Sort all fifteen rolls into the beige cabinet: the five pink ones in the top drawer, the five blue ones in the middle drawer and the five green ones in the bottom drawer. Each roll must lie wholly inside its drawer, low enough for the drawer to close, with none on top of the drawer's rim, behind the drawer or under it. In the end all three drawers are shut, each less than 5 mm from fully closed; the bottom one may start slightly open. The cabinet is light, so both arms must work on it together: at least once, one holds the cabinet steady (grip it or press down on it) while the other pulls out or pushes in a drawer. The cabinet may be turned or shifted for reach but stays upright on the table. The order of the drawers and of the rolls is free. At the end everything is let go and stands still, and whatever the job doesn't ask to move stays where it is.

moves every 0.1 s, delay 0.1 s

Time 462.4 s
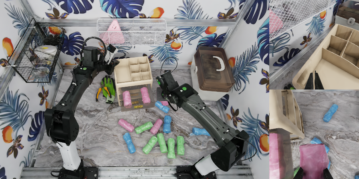C556 R534675367498582557600501502027 L477664407564544563569504427005

R462477494499496497500 L497527494489499503500
R467484495500498497500 L497527494489499502500
R478487497 L497527494489499502500
R475488499502500498500 L497527494489498502500
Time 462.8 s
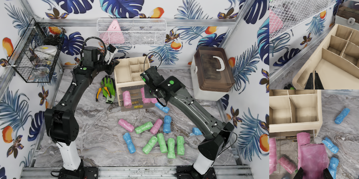C556 R520670366496583555600499509027 L477664407564544563569504427005

R471489499503499499500 L497527494489498503500
R462488501504498500500 L497527494489499503500
R470490500503499500500 L497527494489499502500
R474493500503500500500 L496527494489498502500
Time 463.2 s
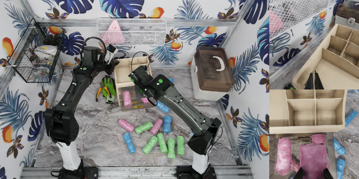C556 R508670366493583555599499513027 L477664407564544563569504427005

R479494500503501499500 L497527494489498502500
R479494501503501499500 L497527494489499503500
R479494500503500500500 L497527494489499502500
R488494500503500500500 L497527494489499502500
